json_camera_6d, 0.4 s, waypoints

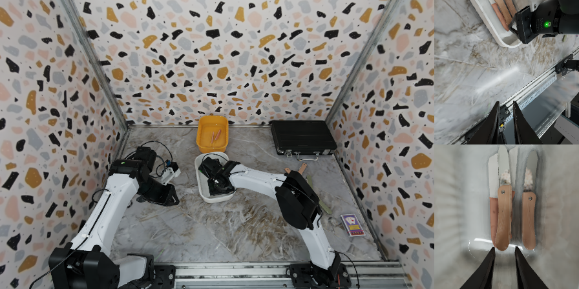R 10 197 927, -6 38 92, 98 -16 13, 32. L -152 200 734, 46 54 71, 84 -1 -54, 22. Camera 871, 1 -65 -76
{"right": {"position": [0.010, 0.197, 0.927], "rotation": [-0.195, -0.913, 0.359, 0.979, -0.159, 0.128], "gripper": 0.032}, "left": {"position": [-0.152, 0.200, 0.734], "rotation": [0.287, -0.843, 0.454, 0.839, -0.007, -0.544], "gripper": 0.022}}

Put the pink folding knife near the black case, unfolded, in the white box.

{"right": {"position": [0.025, 0.160, 0.884], "rotation": [-0.211, -0.915, 0.344, 0.975, -0.171, 0.142], "gripper": 0.033}, "left": {"position": [-0.115, 0.206, 0.744], "rotation": [0.365, -0.745, 0.558, 0.736, -0.136, -0.663], "gripper": 0.022}}
